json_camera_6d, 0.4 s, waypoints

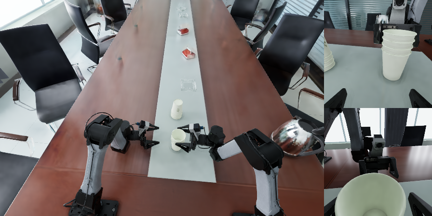R 87 148 811, -99 -13 10, 16 -72 67, 93. L -28 152 867, 100 0 6, 4 73 -68, 94. Camera 810, 2 -66 -75
{"right": {"position": [0.087, 0.148, 0.811], "rotation": [0.014, -0.677, -0.736, 0.163, -0.725, 0.669], "gripper": 0.093}, "left": {"position": [-0.028, 0.152, 0.867], "rotation": [0.041, -0.683, -0.729, 0.041, 0.730, -0.682], "gripper": 0.094}}

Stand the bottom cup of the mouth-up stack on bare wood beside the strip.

{"right": {"position": [0.087, 0.147, 0.812], "rotation": [0.014, -0.677, -0.736, 0.163, -0.725, 0.669], "gripper": 0.094}, "left": {"position": [-0.017, 0.157, 0.842], "rotation": [0.022, -0.653, -0.757, 0.019, 0.757, -0.653], "gripper": 0.095}}
